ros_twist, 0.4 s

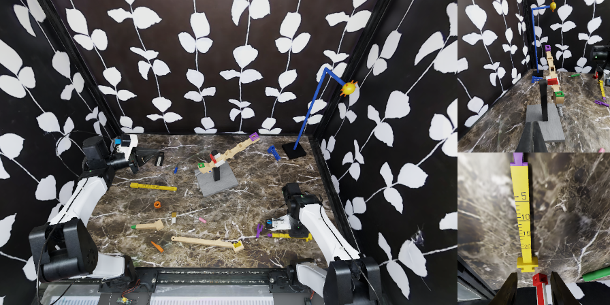R 168 -328 69, 3 -25 -97, 100 -6 5, 36. L 366 218 302, 40 -91 -7, -91 -39 -10, 0. Camera -118 -48 892, 64 -1 -77, 0 -100 1

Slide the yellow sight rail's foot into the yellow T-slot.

right_twist: {linear: {x: 0.001, y: 0.001, z: 0.000}, angular: {x: 0.00, y: -0.01, z: -0.01}}
right_gripper: {position: 0.036}
left_twist: {linear: {x: 0.000, y: 0.000, z: 0.000}, angular: {x: 0.00, y: 0.00, z: 0.00}}
left_gripper: {position: 0.000}
